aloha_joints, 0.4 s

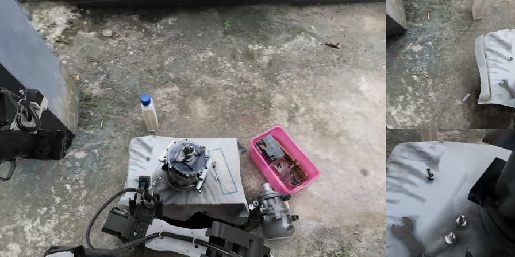R joints 78 132 92 -30 56 64, 241 133 282, 85 1 -53, 3 -100 2, 31. L joints 12 77 99 -84 6 12, 274 355 549, 49 1 -87, -1 -100 -2, 92. Camera 37 -3 1085, 49 1 -87, 6 -100 2
[0.214, 1.335, 1.726, -1.469, 0.098, 0.215, 1.00, 1.354, 2.307, 1.611, -0.520, 0.980, 1.118, 0.34]

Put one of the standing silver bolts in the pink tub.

[0.214, 1.335, 1.726, -1.469, 0.098, 0.215, 1.00, 1.338, 2.301, 1.617, -0.516, 1.003, 1.123, 0.33]
